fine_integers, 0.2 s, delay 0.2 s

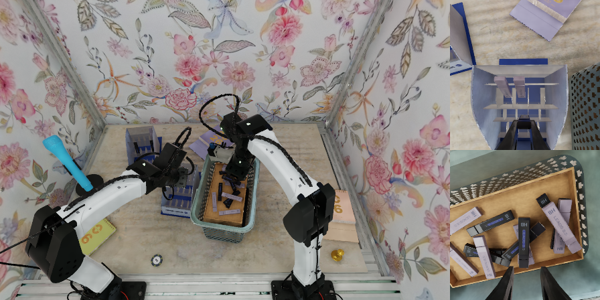R 313 -97 210, 6 12 -99, 90 -44 -1, 29. L 351 113 152, 55 -8 -83, -16 -99 -1, 12. Camera -123 -61 884, 63 0 -78, 0 -100 -1
31296,-9719,20982,-26006,-16130,-1742,2850,35092,11294,15191,29597,-2441,9034,1242

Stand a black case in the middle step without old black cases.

31094,-9804,20884,-26172,-16078,-1584,2796,35296,11772,15909,29507,-2060,9668,712
